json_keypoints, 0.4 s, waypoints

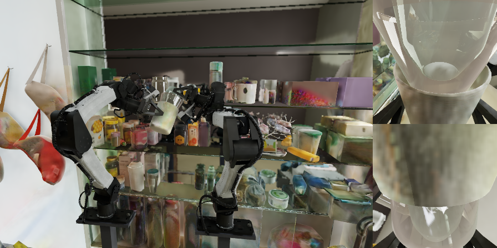R 215 -20 576, 15 96 24, -84 -1 55, 67. L 155 44 488, 11 -92 -36, -83 -29 48, 91. Camera -650 -167 637, 97 12 -21, 12 -99 0
{"right": {"points": [197.8, -135.4, 547.4, 251.8, -19.9, 552.0, 179.0, -20.4, 599.4]}, "left": {"points": [141.5, 154.6, 531.5, 108.8, 27.7, 514.1, 200.7, 59.5, 461.4]}}

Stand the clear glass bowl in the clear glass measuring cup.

{"right": {"points": [195.0, -136.3, 546.8, 245.2, -21.8, 556.2, 184.2, -21.3, 595.6]}, "left": {"points": [141.7, 154.6, 531.5, 115.4, 30.0, 510.4, 194.3, 57.2, 465.2]}}
